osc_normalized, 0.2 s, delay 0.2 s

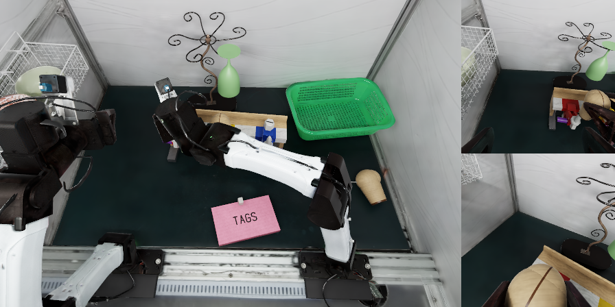R 326 175 324, 81 47 -34, 51 -86 2, 52. L 224 309 421, 93 1 -36, 3 -100 5, 85. Camera -153 -1 861, 54 1 -84, 2 -100 0

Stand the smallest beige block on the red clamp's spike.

[0.000, 0.030, 0.002, 0.000, 0.000, 0.000, 0.04, 0.000, 0.000, 0.000, 0.000, 0.000, 0.000, -0.86]
